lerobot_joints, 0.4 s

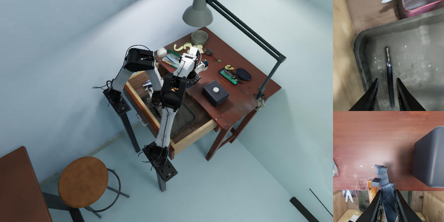R joints 35 127 108 -54 9 34, 428 30 70, 32 4 -95, -1 -100 -4, 31. L joints -38 122 45 -27 -14 -116, 200 131 -115, -2 33 -94, 97 -22 -10, 38. Camera -129 -483 1002, 29 41 -87, 81 -58 -1
{"right_j1.pos": 34.6, "right_j2.pos": 127.2, "right_j3.pos": 107.6, "right_j4.pos": -53.6, "right_j5.pos": 9.0, "right_j6.pos": 33.8, "right_grip.pos": 33, "left_j1.pos": -37.5, "left_j2.pos": 121.7, "left_j3.pos": 44.9, "left_j4.pos": -26.6, "left_j5.pos": -14.0, "left_j6.pos": -115.9, "left_grip.pos": 40}

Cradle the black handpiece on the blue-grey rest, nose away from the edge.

{"right_j1.pos": 32.7, "right_j2.pos": 137.0, "right_j3.pos": 120.8, "right_j4.pos": -57.3, "right_j5.pos": 10.2, "right_j6.pos": 33.5, "right_grip.pos": 28, "left_j1.pos": -37.9, "left_j2.pos": 127.3, "left_j3.pos": 45.8, "left_j4.pos": -21.1, "left_j5.pos": -14.8, "left_j6.pos": -115.6, "left_grip.pos": 41}
